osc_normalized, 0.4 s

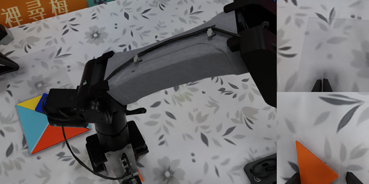R 122 38 14, -22 -1 -97, -6 100 0, 63. L 466 224 16, 12 -74 -67, -98 -18 1, 4. Camera -77 72 608, 51 -19 -84, -33 -94 1

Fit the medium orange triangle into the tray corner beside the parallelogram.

[0.000, 0.002, 0.000, -0.011, 0.000, -0.002, -0.07, 0.002, 0.000, 0.000, 0.000, 0.000, 0.000, 0.90]
